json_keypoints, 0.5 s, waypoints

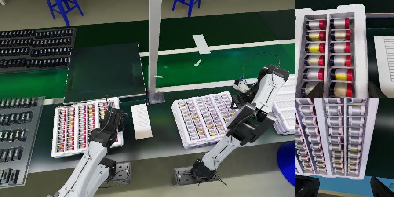R 301 -437 168, -4 9 -100, 21 -97 -10, 80. L 233 207 121, 61 16 -78, 19 -98 -5, 66. Camera -85 22 897, 51 1 -86, 1 -100 0
{"right": {"points": [305.8, -448.4, 287.9, 291.0, -388.8, 173.3, 311.6, -486.1, 163.6]}, "left": {"points": [159.6, 187.9, 213.9, 241.2, 164.3, 118.8, 224.9, 249.1, 123.1]}}

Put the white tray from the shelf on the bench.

{"right": {"points": [305.8, -448.4, 287.9, 291.1, -388.1, 173.5, 311.8, -486.4, 163.6]}, "left": {"points": [157.1, 187.3, 150.0, 223.7, 185.2, 47.7, 215.4, 229.6, 51.4]}}
